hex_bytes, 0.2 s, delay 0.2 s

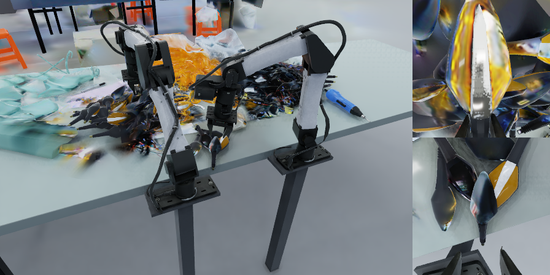R 43 572 804, -13 99 11, 99 13 -6, 39. L -273 531 1036, -6 98 18, 94 -1 33, 20. Camera 678, 0 59 81, 100 -1 0

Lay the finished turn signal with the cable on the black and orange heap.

7F87FE8047F87FF80D913800805802800800800FFF
